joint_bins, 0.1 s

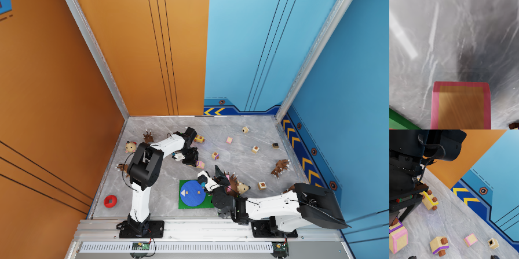R joints 80 82 30 38 69 -27, 207 -20 196, 98 19 -9, 20 -73 65, 56. L joints -29 117 83 -48 20 -105, 327 55 47, -6 -37 -93, 96 -26 4, 31. Camera -124 56 884, 65 0 -76, 0 -100 -1

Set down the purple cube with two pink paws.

128 128 128 128 128 128 148 128 128 127 129 128 128 0
